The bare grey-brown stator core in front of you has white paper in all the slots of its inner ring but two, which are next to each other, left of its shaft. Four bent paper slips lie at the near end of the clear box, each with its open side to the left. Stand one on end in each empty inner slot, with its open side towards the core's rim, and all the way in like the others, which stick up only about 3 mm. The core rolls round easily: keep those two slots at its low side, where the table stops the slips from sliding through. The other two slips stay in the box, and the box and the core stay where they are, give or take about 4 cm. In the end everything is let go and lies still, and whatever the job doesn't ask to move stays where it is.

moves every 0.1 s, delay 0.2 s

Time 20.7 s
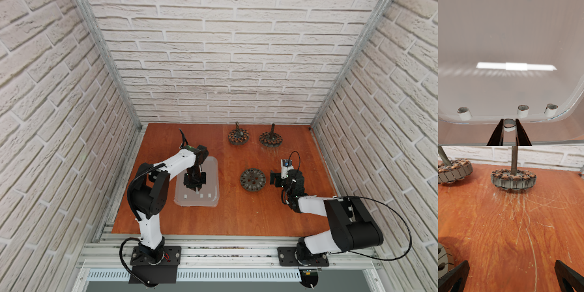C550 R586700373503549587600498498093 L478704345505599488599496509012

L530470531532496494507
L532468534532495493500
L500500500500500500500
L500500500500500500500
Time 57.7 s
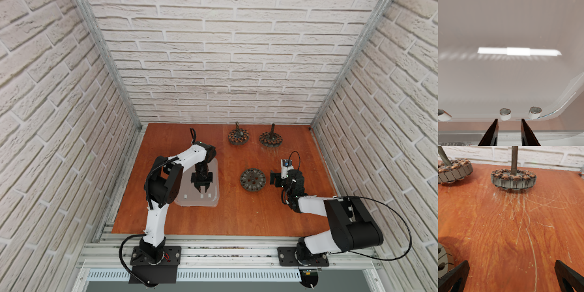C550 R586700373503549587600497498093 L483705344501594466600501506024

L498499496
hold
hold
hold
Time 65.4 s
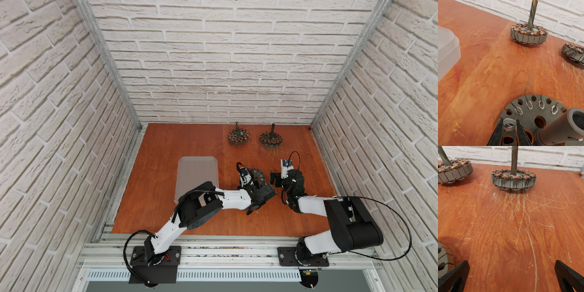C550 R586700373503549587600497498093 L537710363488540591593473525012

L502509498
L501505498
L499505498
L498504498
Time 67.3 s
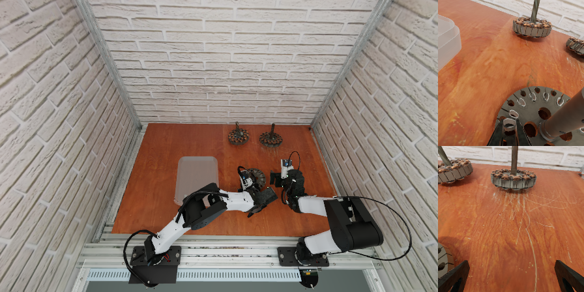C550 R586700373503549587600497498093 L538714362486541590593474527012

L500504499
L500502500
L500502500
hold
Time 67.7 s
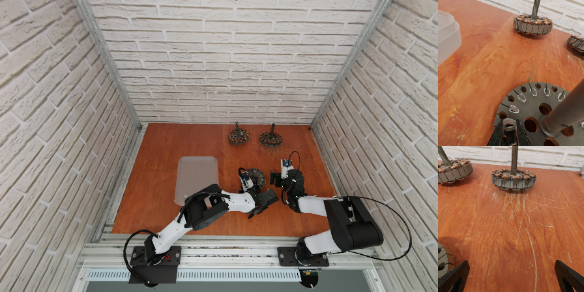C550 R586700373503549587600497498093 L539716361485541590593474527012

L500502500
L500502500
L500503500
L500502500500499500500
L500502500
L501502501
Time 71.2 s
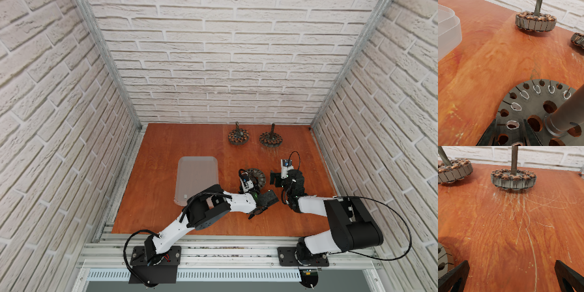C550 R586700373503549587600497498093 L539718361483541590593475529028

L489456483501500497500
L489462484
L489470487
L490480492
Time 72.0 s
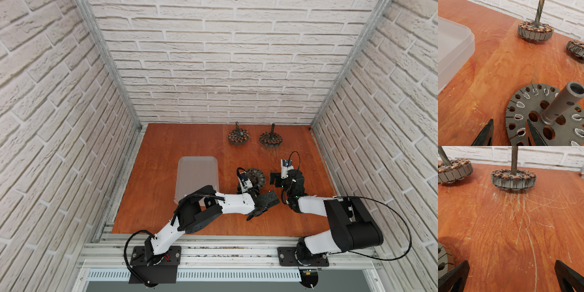C550 R586700373503549587600497498093 L535708355484543589592475529034

L496485498
L497486499
L498490499
L499496500
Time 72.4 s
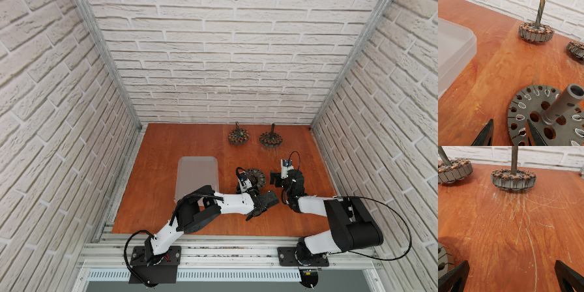C550 R586700373503549587600497498093 L534706355484543589592474529034

hold
hold
hold
hold
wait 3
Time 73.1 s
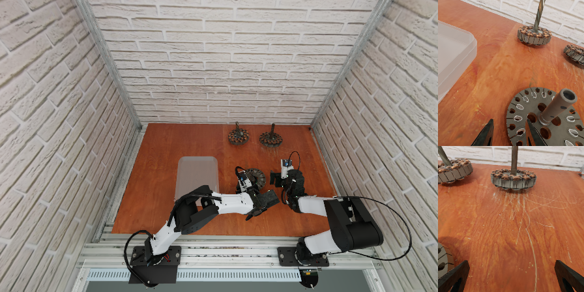C550 R586700373503549587600497498093 L534704355484542589592473529034

hold
hold
hold
hold
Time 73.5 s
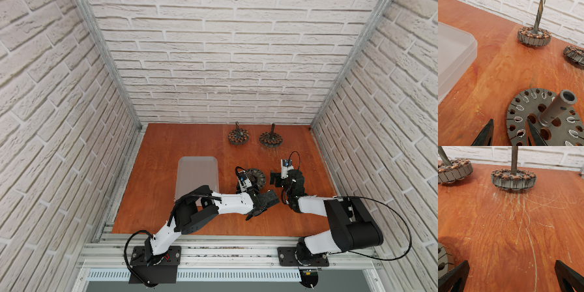C550 R586700373503549587600497498093 L534704355484542590592473529034

hold
hold
hold
hold
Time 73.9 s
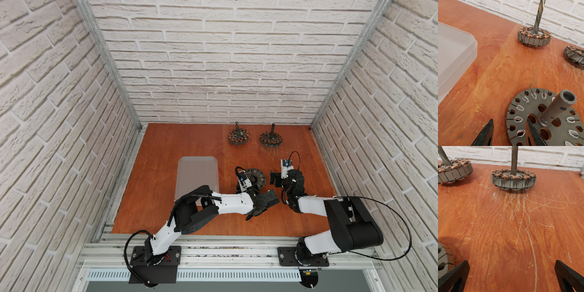C550 R586700373503549587600497498093 L534704355484541590592473529034

done
